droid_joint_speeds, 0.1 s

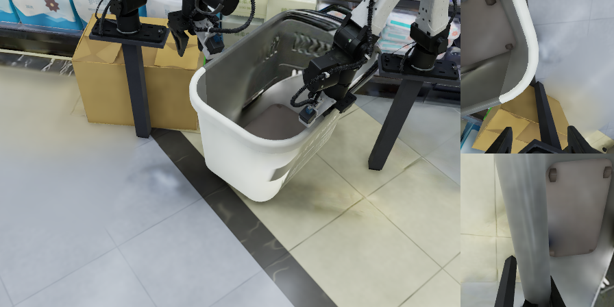R joints 129 110 52 -30 7 -15, -173 -155 369, 7 10 -99, 58 80 12, 6. L joints -124 91 67 -69 5 15, -160 191 517, -6 9 -99, -65 75 10, 52. Camera -1044 0 1203, 64 6 -76, 14 -99 4

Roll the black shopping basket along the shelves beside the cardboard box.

[-0.01, 0.02, 0.02, -0.01, 0.00, -0.01, 0.97, 0.00, 0.00, 0.00, 0.00, 0.00, 0.00, 0.45]
